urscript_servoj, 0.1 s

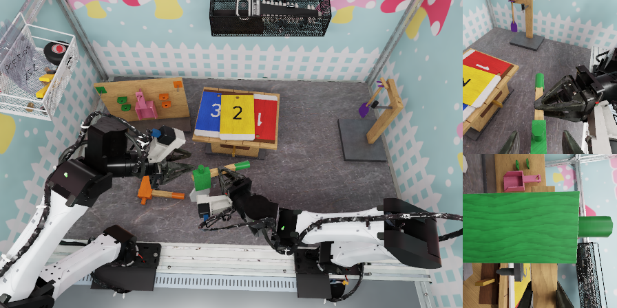R joints 78 71 29 36 43 -80, 187 18 232, 82 57 -10, 14 -3 99, 18. L joints -28 48 61 -45 40 18, 167 96 327, 28 -87 -41, -94 -34 6, 37. Camera -139 -19 922, 48 2 -87, 4 -100 0
servoj([1.3634, 1.2356, 0.5048, 0.6220, 0.7500, -1.3937]) # right
rq_move(208) # right
servoj([-0.4842, 0.8404, 1.0632, -0.7813, 0.6895, 0.3156]) # left
rq_move(158) # left

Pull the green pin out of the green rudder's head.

servoj([1.3669, 1.2144, 0.5022, 0.7032, 0.7696, -1.3877]) # right
rq_move(255) # right
servoj([-0.4842, 0.8415, 1.0635, -0.7825, 0.6911, 0.3161]) # left
rq_move(155) # left
